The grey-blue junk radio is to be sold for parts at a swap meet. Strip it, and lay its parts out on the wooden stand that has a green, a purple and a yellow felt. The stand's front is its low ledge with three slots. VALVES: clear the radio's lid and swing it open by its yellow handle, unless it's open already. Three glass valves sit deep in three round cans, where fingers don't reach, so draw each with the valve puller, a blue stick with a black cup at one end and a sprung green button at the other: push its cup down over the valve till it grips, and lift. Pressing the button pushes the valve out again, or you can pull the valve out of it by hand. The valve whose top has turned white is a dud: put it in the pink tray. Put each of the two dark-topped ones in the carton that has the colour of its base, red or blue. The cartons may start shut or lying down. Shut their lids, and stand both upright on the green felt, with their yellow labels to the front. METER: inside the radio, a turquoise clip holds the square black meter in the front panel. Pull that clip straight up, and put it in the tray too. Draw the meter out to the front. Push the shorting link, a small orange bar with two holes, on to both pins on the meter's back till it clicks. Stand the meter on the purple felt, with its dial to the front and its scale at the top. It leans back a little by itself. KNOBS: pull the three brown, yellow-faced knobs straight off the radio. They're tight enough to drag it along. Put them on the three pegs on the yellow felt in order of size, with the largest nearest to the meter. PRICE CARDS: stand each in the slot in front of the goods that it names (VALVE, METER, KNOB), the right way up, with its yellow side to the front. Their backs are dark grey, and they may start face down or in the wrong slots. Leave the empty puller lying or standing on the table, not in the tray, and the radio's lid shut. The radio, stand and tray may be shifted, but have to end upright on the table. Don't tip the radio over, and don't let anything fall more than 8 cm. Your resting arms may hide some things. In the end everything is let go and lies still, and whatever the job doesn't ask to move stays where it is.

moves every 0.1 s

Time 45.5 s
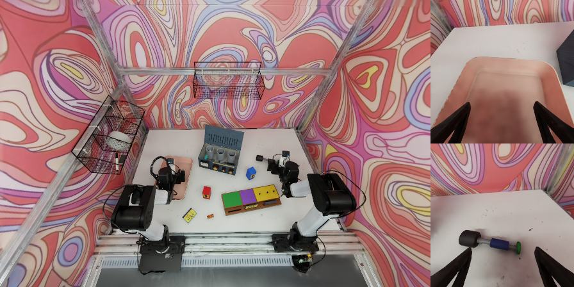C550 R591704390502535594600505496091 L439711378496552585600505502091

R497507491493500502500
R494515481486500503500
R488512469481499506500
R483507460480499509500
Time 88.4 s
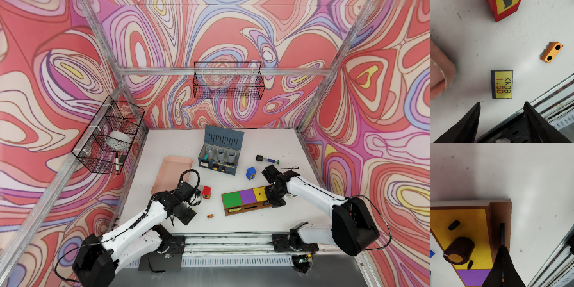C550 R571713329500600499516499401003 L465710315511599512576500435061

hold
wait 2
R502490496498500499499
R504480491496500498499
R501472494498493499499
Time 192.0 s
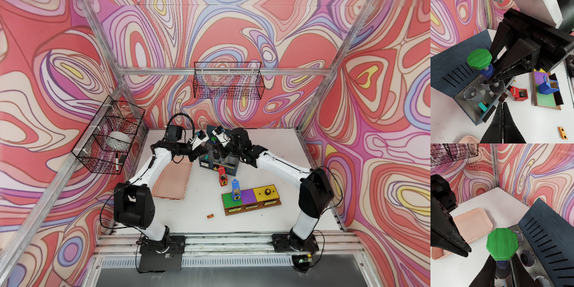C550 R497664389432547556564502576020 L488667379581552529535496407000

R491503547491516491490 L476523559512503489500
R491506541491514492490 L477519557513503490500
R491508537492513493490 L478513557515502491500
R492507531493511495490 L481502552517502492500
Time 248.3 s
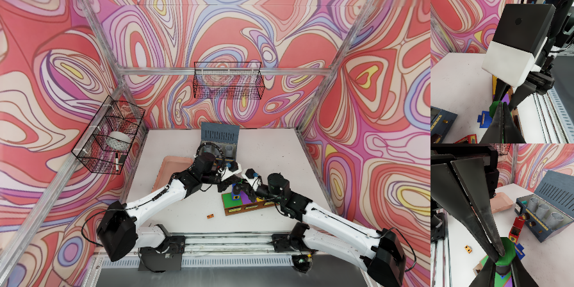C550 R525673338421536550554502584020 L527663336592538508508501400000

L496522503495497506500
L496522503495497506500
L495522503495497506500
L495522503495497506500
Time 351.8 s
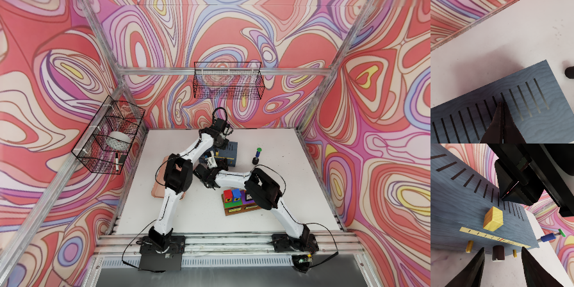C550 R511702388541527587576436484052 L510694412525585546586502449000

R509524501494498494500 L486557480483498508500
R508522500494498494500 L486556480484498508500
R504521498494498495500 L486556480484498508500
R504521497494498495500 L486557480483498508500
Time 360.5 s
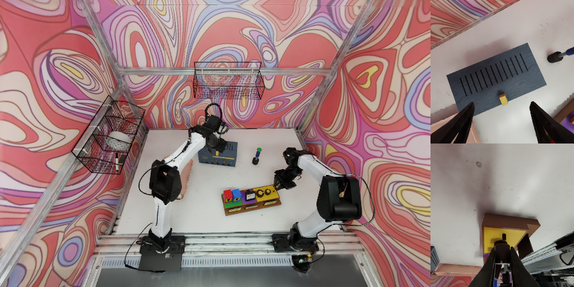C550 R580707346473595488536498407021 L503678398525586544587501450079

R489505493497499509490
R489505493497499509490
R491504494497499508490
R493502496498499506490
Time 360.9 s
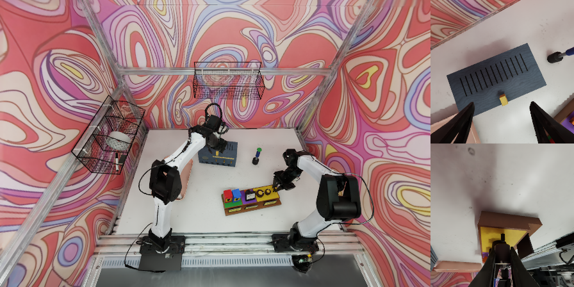C550 R578708345468594485537498407021 L503678398525586544587501450079

R495500498500500504490
R497499499
hold
hold
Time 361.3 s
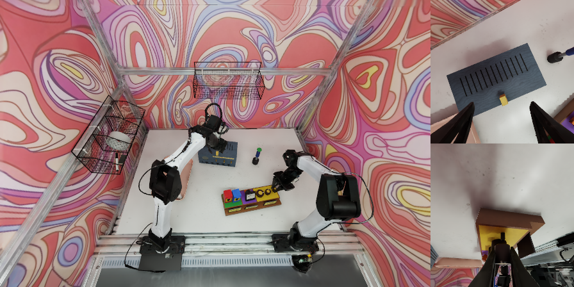C550 R577708344465592485537498407021 L503678398525586544587501450079

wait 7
R501501501
R502503501
R502503501
R501503500
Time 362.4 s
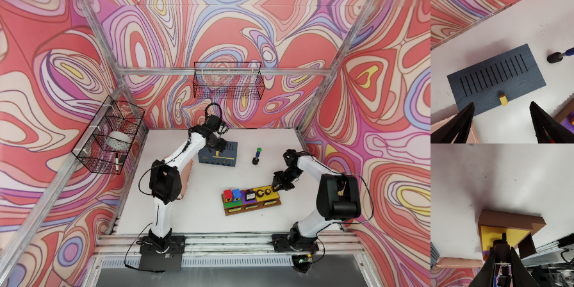C550 R577708345465593486536500407021 L503678398525586544587501450079

R501503499
R501502498
R501502498
R501502498
R500502498
R500502498
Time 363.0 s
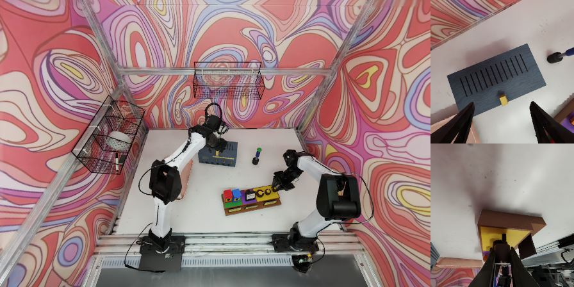C550 R577709345465593486536499407021 L503678398525586544587501450079

R501502499
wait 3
R500503499499499500490
R500505498497499500490
R500507497496500500490
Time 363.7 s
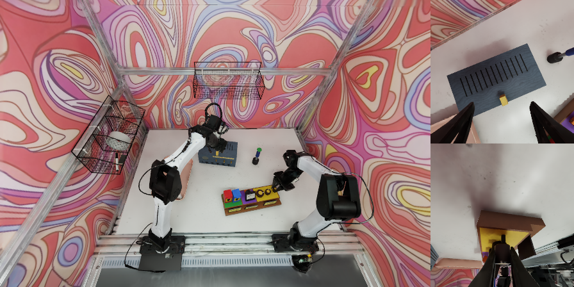C550 R578709344466593486537499407021 L503678398525586544587501450079

R500509497495500500490
R499509496495500500490
R499509496495500500490
R499508498498500500490
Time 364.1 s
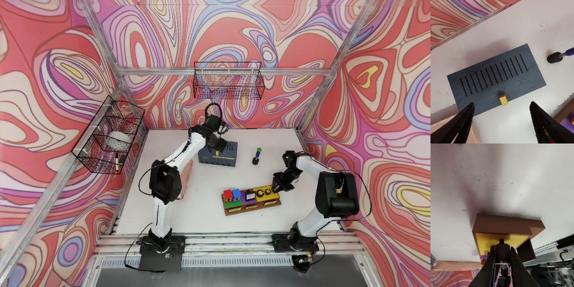C550 R578711344466592483537496407021 L503678398525586544587501450079

R500509500501500500490
R500507500
R500505500
hold
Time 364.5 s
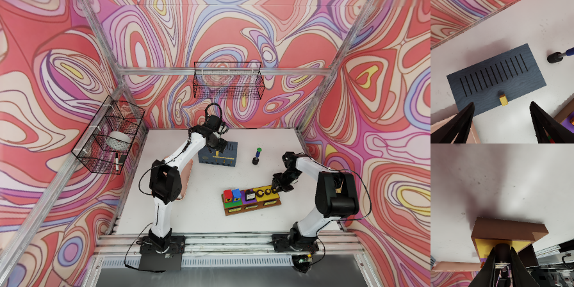C550 R578712344465592484537498407021 L503678398525586544587501450079

hold
hold
R500501499499500500514
R500501499499500500511
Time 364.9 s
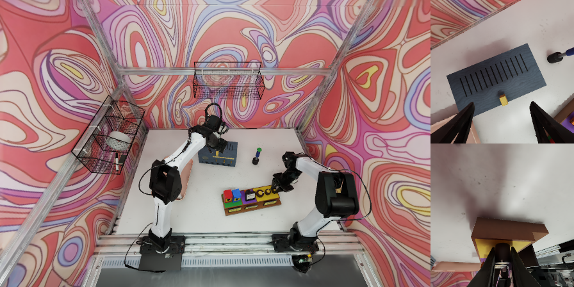C550 R578712344466592484537498407027 L503678398525586544587501450079

R500501500499500500508
hold
hold
hold
R500487494497500500500
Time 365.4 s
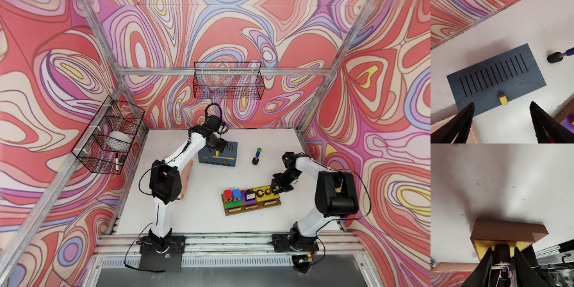C550 R578713344466592483537497407032 L503678398525586544587501450079

R501474488495500500500
R507455491495499500511
R513440497497499501511
R517437502500500501533
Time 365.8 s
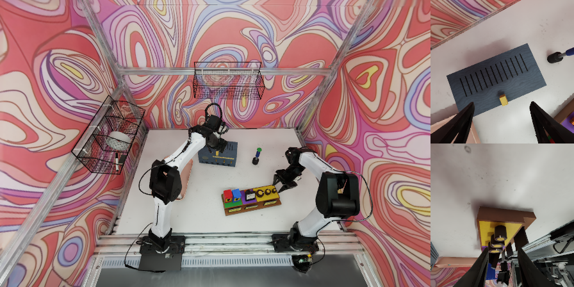C550 R580702345465592481537495407048 L503678398525586544587501450079

R517442501500500500528
R512457499500499500526
R509467500501499500512
R505480498500499500506
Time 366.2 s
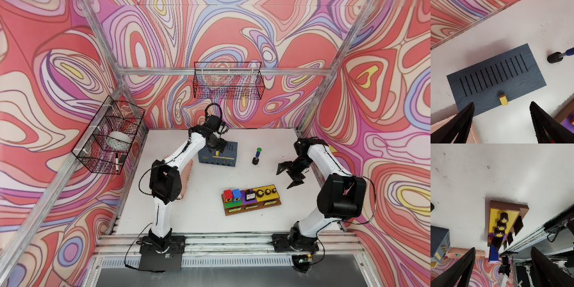C550 R585690348465593484536498407080 L503678398525586544587501450079

R502487496
R500492496
R500493497
R500493498
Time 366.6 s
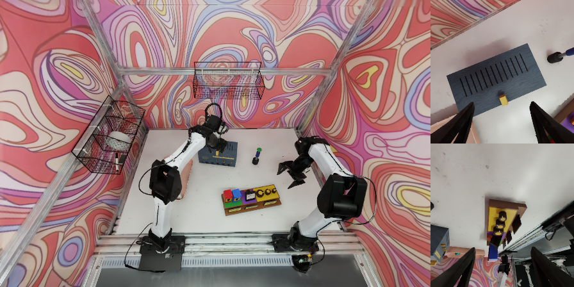C550 R585689348465592483536497407080 L503678398525586544587501450079

R500493499
R500494499
R500496499
R500498499
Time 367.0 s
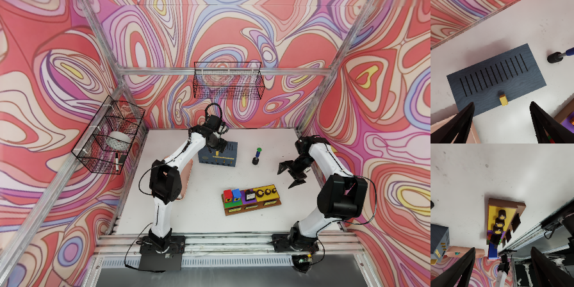C550 R585688347465592483537496407080 L503678398525586544587501450079

hold
hold
hold
hold
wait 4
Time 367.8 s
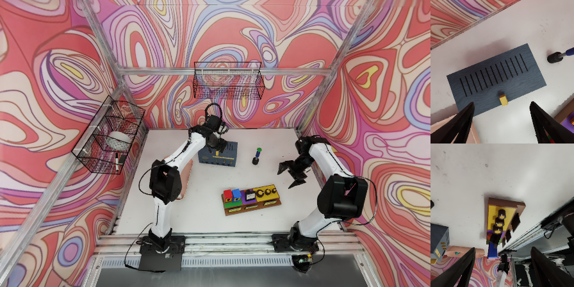C550 R585688347465592483537497407080 L503678398525586544587501450079

hold
hold
hold
hold
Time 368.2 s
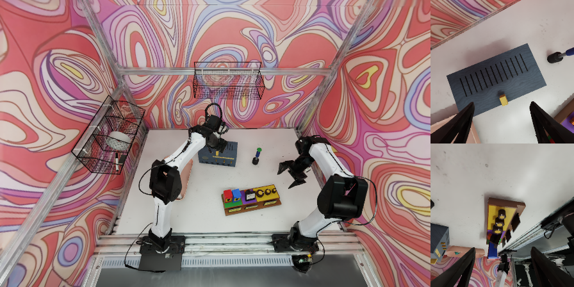C550 R585688347465592483537497407080 L503678398525586544587501450079

hold
hold
hold
hold
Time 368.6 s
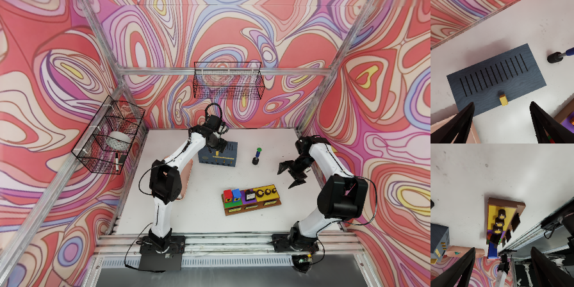C550 R585688347465592483537497407080 L503678398525586544587501450079

hold
hold
hold
hold
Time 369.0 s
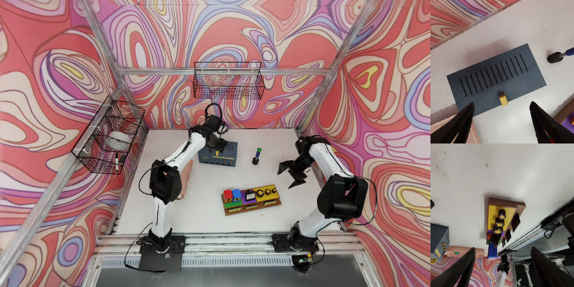C550 R585688347465592483537497407080 L503678398525586544587501450079

done
